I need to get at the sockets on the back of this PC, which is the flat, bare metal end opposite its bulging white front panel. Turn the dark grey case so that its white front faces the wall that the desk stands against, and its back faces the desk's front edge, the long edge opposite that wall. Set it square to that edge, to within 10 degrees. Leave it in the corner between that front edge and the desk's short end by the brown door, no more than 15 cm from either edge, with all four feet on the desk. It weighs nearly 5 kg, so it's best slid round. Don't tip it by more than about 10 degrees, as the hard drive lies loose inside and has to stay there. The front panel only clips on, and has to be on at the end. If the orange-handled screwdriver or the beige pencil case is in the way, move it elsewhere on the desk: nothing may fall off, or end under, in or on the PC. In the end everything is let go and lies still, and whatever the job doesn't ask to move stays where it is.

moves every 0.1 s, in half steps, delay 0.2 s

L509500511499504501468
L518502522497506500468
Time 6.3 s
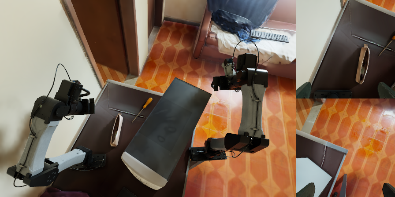C559 R592670373496587550600501507093 L421670342498587550600498508092

L538504542496514502485
L557502562496520502500
L579504579497528500500
L592508589497532500500
L599514587497534500500
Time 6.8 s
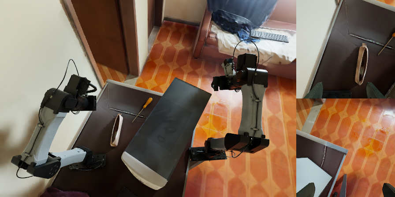C559 R592670373496587550600501507093 L429675351499590543600501500061

L605518584497534500500
L607526578497534500500
L609532574497534497500
L610540567497532497500
L612544561497532497500
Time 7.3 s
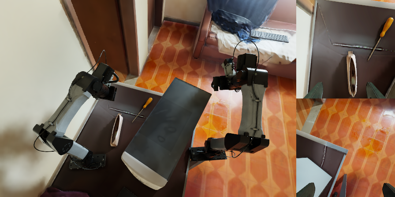C559 R592670373496587550600501507093 L450684368505593535597503478061

L613552554496534499500
L613556551496532499500
L611564544497532497500
L610568540497532497500
L604574531497530497500
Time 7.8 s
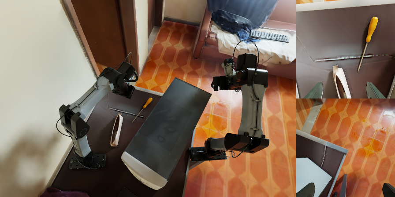C559 R592670373496587550600501507093 L471700379509596527591503459061

L602580530498528496500
L589576524498524496500
L576570520500520497500
L556552518501514496500
L543540518503510494500
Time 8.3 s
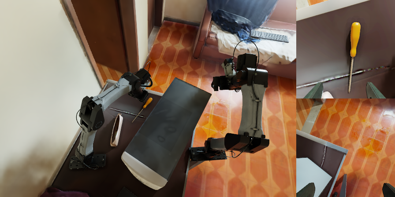C559 R592670373496587550600501507093 L488720383512597520583502444061

L532524515505506494500
L523520513504504496500
L516516503
L510516501
L508514500
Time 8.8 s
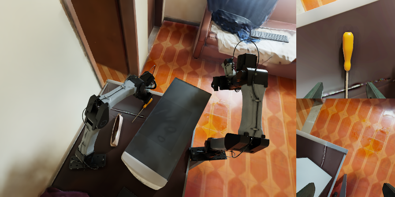C559 R592670373496587550600501507093 L493725386515597521581501442061

L508512500
L508512500
L508512500
L507510498
L506506500
L503502500
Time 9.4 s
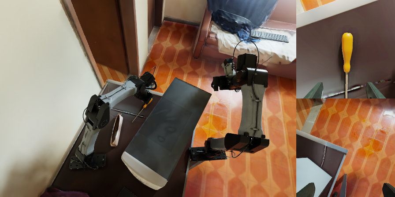C559 R592670373496587550600501507093 L493727386514597521581501441061

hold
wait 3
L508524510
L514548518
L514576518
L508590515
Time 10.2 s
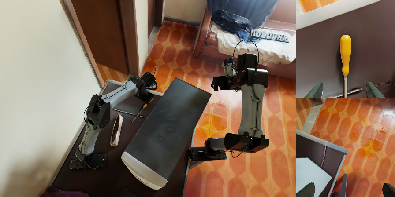C559 R592670373496587550600501507093 L495728387516596522580500441061

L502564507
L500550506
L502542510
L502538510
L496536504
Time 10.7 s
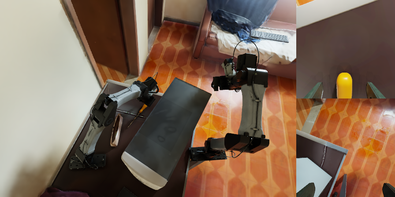C559 R592670373496587550600501507093 L498742390515596521580500440061

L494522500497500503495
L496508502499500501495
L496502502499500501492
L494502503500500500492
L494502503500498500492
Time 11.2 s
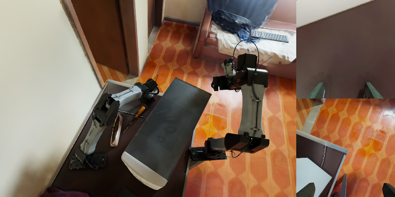C559 R592670373496587550600501507093 L498747390515597521580501440053

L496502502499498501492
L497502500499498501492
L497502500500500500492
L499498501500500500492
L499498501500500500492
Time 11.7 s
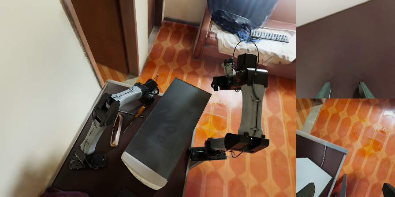C559 R592670373496587550600501507093 L498748390515597521580501440039

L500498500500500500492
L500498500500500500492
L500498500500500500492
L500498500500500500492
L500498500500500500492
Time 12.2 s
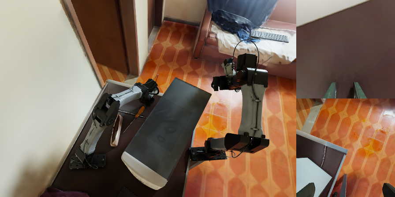C559 R592670373496587550600501507093 L498748390515597521580501440022

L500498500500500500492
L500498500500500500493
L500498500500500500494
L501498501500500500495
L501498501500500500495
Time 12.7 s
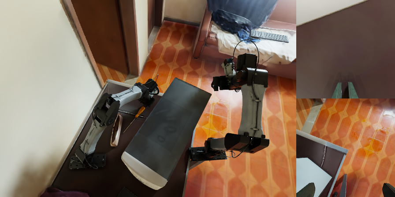C559 R592670373496587550600501507093 L498748390515597520580501440007

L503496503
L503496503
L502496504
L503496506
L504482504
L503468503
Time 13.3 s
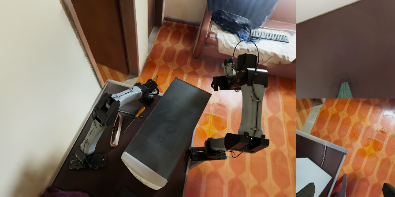C559 R592670373496587550600501507093 L498748390514597520580501440000

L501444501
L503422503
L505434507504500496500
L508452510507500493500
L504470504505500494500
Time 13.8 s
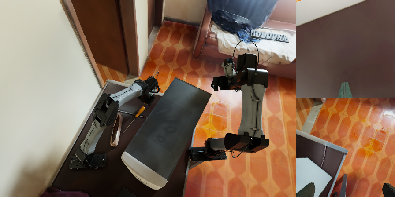C559 R592670373496587550600501507093 L497741389512598518580501440000

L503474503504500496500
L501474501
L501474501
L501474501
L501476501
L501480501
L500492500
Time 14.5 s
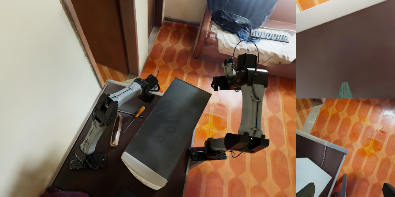C559 R592670373496587550600501507093 L498738390514597519580500440000

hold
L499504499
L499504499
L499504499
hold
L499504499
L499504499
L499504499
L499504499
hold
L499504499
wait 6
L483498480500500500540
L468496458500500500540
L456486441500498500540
